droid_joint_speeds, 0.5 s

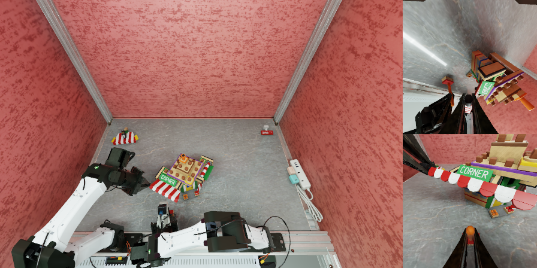R joints 96 125 88 -57 67 95, 109 101 86, 92 7 -39, 8 -100 0, 10. L joints -13 62 52 -61 25 -76, 200 188 153, 20 -47 -86, 81 -41 42, 11. Camera -122 -36 893, 63 -1 -77, -1 -100 1

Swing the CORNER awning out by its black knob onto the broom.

[-0.14, -0.04, -0.06, 0.31, -0.05, -0.33, 1.00, 0.00, 0.00, -0.01, -0.01, 0.00, 0.01, 1.00]
